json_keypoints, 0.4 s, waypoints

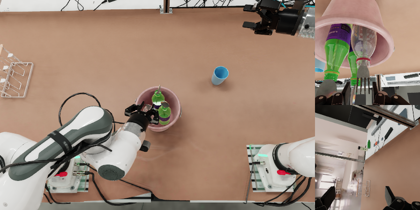R 462 -251 486, 46 84 -30, 6 -36 -93, 88. L 204 99 274, 74 -24 -63, 30 95 0, 42. Camera -47 49 1027, 32 1 -95, -1 -100 -2
{"right": {"points": [407.1, -352.2, 521.9, 458.5, -232.0, 536.6, 464.9, -270.9, 436.1]}, "left": {"points": [115.6, 127.4, 349.1, 213.9, 128.7, 273.5, 194.9, 69.3, 273.6]}}

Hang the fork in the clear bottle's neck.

{"right": {"points": [406.8, -352.4, 521.8, 458.2, -232.1, 536.7, 464.7, -271.0, 436.1]}, "left": {"points": [69.4, 161.4, 415.8, 171.1, 175.1, 339.2, 143.7, 90.2, 339.8]}}
